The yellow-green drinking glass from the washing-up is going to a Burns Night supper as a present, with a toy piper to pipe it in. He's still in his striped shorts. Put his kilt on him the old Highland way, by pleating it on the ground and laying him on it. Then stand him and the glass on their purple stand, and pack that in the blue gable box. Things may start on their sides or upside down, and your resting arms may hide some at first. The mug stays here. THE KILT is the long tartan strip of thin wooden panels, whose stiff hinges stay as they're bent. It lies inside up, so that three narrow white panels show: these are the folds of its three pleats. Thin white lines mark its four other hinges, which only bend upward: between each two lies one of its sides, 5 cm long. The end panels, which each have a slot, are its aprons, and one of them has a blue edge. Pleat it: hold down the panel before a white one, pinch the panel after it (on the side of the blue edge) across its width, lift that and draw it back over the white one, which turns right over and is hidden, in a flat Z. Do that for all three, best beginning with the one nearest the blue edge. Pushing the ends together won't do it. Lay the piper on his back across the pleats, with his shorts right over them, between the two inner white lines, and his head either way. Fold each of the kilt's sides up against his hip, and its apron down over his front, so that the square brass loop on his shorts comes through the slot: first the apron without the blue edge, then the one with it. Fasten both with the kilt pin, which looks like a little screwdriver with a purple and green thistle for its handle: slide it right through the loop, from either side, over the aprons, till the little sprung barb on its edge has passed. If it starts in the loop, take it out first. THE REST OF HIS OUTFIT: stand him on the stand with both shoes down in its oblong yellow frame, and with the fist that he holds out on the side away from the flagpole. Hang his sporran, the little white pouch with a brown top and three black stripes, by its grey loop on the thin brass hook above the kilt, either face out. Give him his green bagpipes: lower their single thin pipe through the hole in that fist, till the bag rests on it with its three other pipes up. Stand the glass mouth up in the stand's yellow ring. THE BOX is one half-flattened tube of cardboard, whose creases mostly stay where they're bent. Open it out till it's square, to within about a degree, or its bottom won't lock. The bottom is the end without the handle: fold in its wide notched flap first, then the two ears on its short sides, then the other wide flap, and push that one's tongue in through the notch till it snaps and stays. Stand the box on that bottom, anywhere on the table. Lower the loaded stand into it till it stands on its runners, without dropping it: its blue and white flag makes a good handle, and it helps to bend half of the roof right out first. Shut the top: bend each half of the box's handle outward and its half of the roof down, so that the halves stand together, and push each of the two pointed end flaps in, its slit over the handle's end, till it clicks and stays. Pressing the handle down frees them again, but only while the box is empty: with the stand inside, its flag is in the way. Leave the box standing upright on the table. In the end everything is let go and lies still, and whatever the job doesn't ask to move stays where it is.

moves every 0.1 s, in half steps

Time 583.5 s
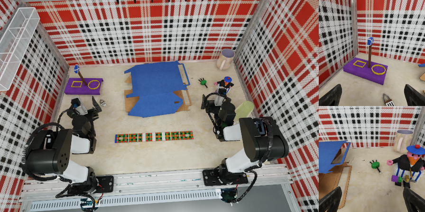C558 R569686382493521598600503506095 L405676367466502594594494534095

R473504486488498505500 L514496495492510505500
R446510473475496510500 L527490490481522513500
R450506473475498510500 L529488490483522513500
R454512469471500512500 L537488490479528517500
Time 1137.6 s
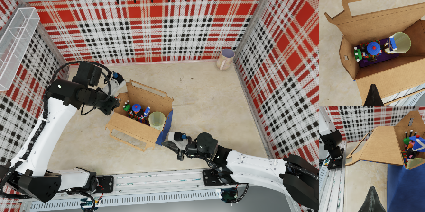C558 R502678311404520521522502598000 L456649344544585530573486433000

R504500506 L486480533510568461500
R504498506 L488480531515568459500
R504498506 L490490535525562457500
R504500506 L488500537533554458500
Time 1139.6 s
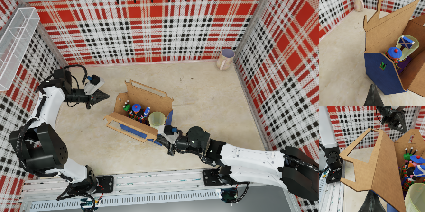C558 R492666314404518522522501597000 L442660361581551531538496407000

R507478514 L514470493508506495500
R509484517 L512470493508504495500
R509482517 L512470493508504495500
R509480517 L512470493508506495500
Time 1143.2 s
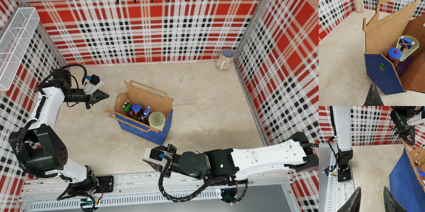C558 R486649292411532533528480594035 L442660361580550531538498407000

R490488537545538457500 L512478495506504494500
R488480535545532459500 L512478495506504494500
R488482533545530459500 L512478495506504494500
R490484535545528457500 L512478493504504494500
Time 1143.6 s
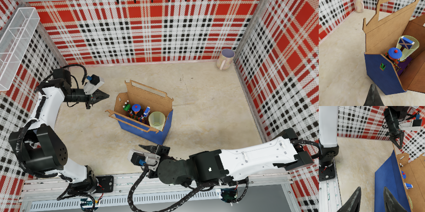C558 R480644294422538550534458584035 L442659361580550531538498407000

R493488546543528455500 L512478493504504494500
R495488556545530455500 L512480493504504494500
R498494568545526455500 L510482495504504494500
R502500572545522457500 L510482495504504494500
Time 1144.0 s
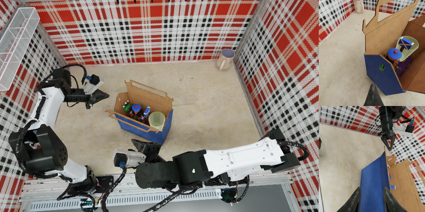C558 R476641299435541564532438572035 L443659361581550532537498407000

R510504563536518464500 L510482495504504494500
R507500553532514474500 L510482495504504496500
R503494544527512480500 L510484497504504496500
R501492544525512486500 L510484497504504496500
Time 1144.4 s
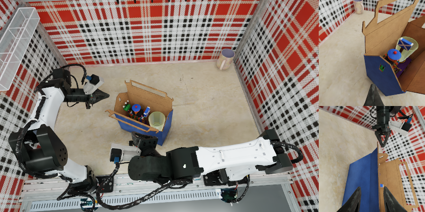C558 R475642306442540571526426562035 L443659361581549532537498407000

R498490538521512489500 L508486497504504496500
R498488534518510493500 L508486497504504496500
R496488530516510495500 L508486497
R501488524514510497500 L506488496
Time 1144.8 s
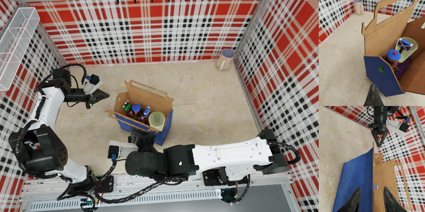C558 R474641310445537575524421557035 L443658361582549531537499407000

R501490518510510499500 L506488496
R505496510508506497500 L506488496
R506502506504504496500 L506488496
R508506502504504496500 L506488496
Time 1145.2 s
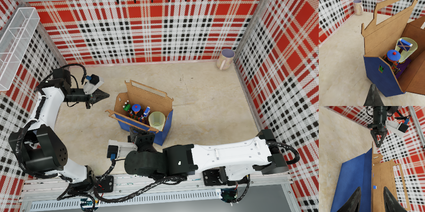C558 R474641310445537575523421556035 L443658361582548531536499407000

R508506502504504496500 L506490496
R508506504504504496500 L506492496
R510506507504504496500 L504496498
R510506507504504496500
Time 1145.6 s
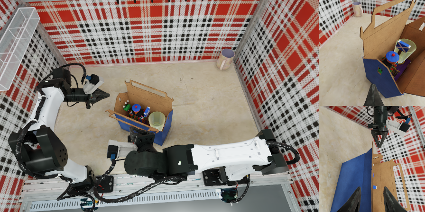C558 R474641310445537575523421556035 L444657360582547531536499407000

R510506507504504496500
R510506507504504496500
R510506507504504496500
R508506506504504496500
R508506504502504496500
R508504504
R506502504
R506502504
R506502502
R506502502
R506502504
R506502504
R506502502
R506502502
R506502502
R503512516500502500500
R500522526498500504500
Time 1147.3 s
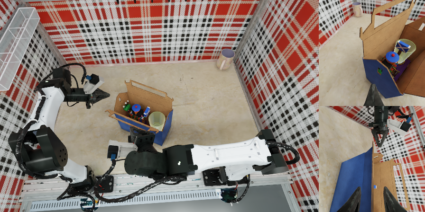C558 R474642311446537576523420556035 L444657360582547531535499407000

R501520524
R499514522496496506500
R493500518495494510500
R495500518498494508500
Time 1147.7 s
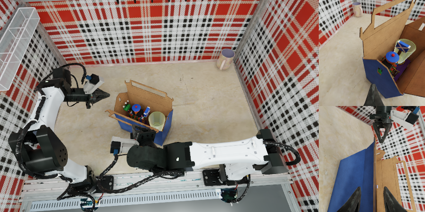C558 R475646315447538576523420556035 L444657360582547531535499407000

R495500516498496508500
R495502512498494506500
R495500510498494506500
R495500512498496506500
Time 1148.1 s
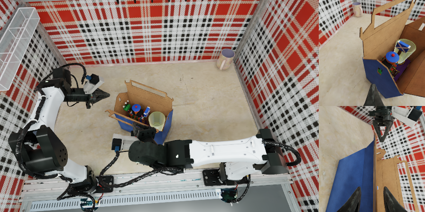C558 R475648318447538576522420556035 L444657360582547531535499407000

R496498508500496506500
R496496504500496506464
R496496502498496506464
R496492500498496506485
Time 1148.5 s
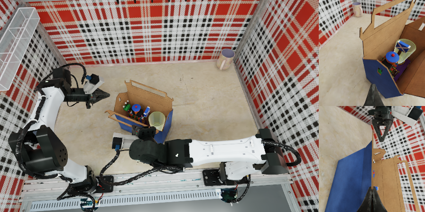C558 R475649319447538576523420556002 L444657360582547531535500407000

R496492498498496506500
R496492498498496506500
R496494498498496504500
R498494498498498504498
R502494498500500502498
R502494498
R502494498
R502494500
R502494500
R502494500
R502494500
R502494500
R502494500
R502494498
R502494500
R502496500
R502494500
R500496498
R502496498
R502494500
R509484517485500509498
R516474531473498516498
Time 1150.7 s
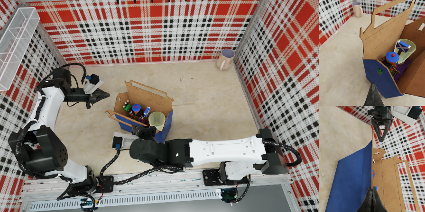C558 R475648320446539575525422558002 L444657360582547531535500406000

R521472541463496520498
R521476541459496521498
R520484537457496521498
R520488537457498521498
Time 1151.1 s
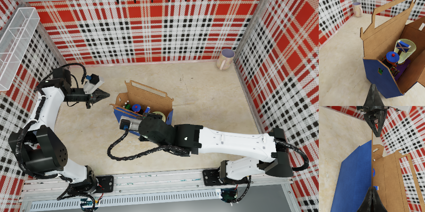C558 R479646328442547567531437571002 L444657360582547531535500406000

R522508535457498519498
R524524534455498515498
R518520535459498521498
R512516535458498525498
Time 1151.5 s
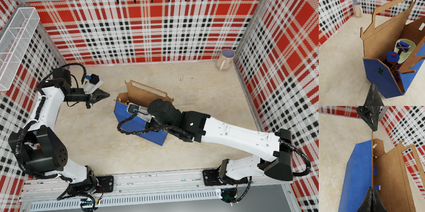C558 R483648336438555556536456582002 L444657360582547531535500406000

R508528533458498523498
R504536528459498521498
R499532518469498516498
R497536514469498516498
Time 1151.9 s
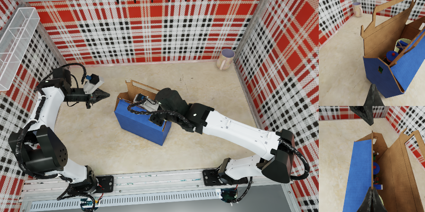C558 R485652340434558547539473588002 L444657360582547531535500406000

R497538514469498516498
R495538514469498514498
R491538509471498514498
R490536507473498512498
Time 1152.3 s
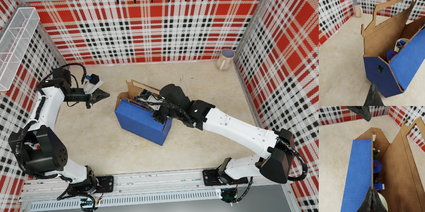C558 R487655343431559541541486590002 L444657360582547531535500406000

R490536505475498512498
R490534505475496510498
R490532503477496511498
R488526499483496509498
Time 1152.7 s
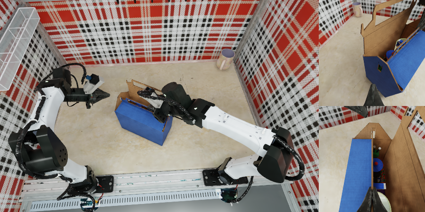C558 R487658344428560536542496591002 L444657360582547531535500406000

R488522497488496507498
R488516497492496505518
R486514497492496505518
R488516495492496503514
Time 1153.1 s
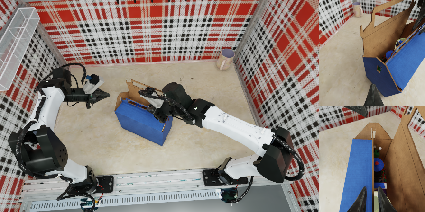C558 R487658344428560535542497591019 L444657360582547531535500406000

R488516497492496503500
R488516497494496502500
R488516497494496502500
R492512498496496500500
R496508498498498498500
R496508498
R494508498
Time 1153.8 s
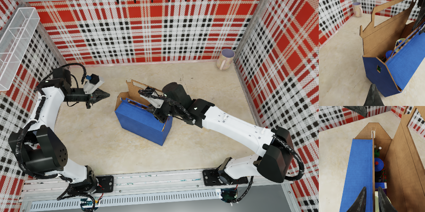C558 R487658344428560536542497590019 L444657360583547531535500406000

R494508498
R494508496
R496508498
R496508498
R496508498
R494508496
R494508496
R494508496
R496508498
R496508498
R496506498
R496508498
R496508498
R506476494500496500500
R519446489502496500500
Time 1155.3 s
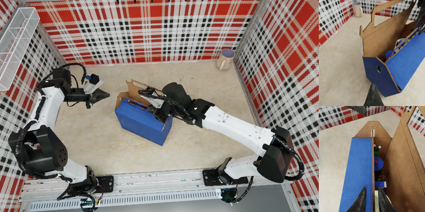C558 R488658344429561535543497590019 L444657360583547531535500406000

R520418495502496500516
R520400503502496500516
R522390525498496500509
R530398538494494496500
